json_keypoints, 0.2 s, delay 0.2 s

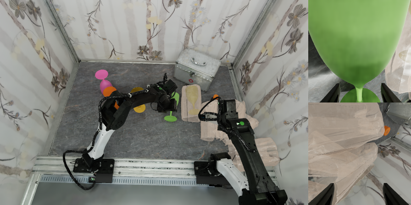R 213 -347 189, 56 -37 -74, 80 2 60, 69. L 314 -91 49, 2 -42 -91, -11 -90 42, 61. Camera -190 9 951, 53 0 -85, 2 -100 1
{"right": {"points": [145.1, -302.7, 278.0, 176.7, -347.6, 162.4, 248.3, -345.6, 215.6]}, "left": {"points": [311.3, -40.5, 158.1, 309.5, -127.8, 66.4, 318.5, -55.1, 32.5]}}

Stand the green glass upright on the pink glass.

{"right": {"points": [139.6, -295.5, 240.5, 162.7, -341.9, 119.2, 249.9, -342.7, 185.6]}, "left": {"points": [307.5, -42.6, 152.1, 307.3, -128.6, 59.5, 315.7, -56.7, 26.8]}}
